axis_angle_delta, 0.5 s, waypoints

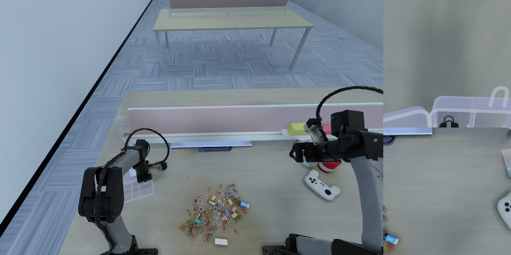R 272 -352 308, 48 0 -88, 0 -100 0, 93. L 330 299 27, 4 0 -100, -95 -29 -3, 5. Camera -70 63 839, 68 0 -73, -2 -100 -2

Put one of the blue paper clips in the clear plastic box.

right position: 0.0 0.0 0.0
left position: 0.1 0.0 0.1; rotation: 0.19 -0.71 -0.68 1.1; gripper: 0.0
